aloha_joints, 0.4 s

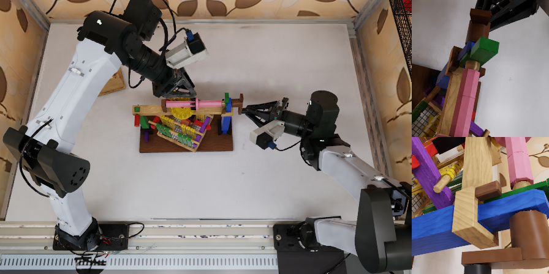R joints 5 83 31 25 -57 -86, 321 -136 165, 41 88 -24, 49 1 87, 14. L joints -26 116 123 -82 43 39, 330 20 264, -13 -70 -70, -92 -19 36, 27. Camera 7 -18 856, 33 0 -94, 0 -100 0
[-0.450, 2.028, 2.143, -1.430, 0.754, 0.682, 0.26, 0.085, 1.448, 0.547, 0.444, -1.002, -1.509, 0.14]

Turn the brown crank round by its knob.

[-0.450, 2.028, 2.143, -1.430, 0.754, 0.682, 0.26, 0.099, 1.298, 0.539, 0.274, -0.981, -1.496, 0.00]
